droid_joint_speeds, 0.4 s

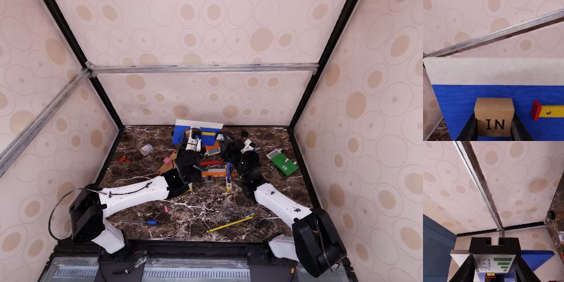R joints 28 75 40 39 0 104, 380 -110 305, 89 45 8, -4 27 -96, 42. L joints -58 94 68 29 -67 20, 359 32 341, 99 17 2, 17 -94 -28, 36. Camera -121 -72 885, 64 2 -77, 2 -100 -1

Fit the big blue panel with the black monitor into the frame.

[0.00, 0.02, 0.01, 0.01, 0.00, 0.00, 1.00, 0.00, 0.00, 0.00, 0.00, 0.00, 0.00, 1.00]
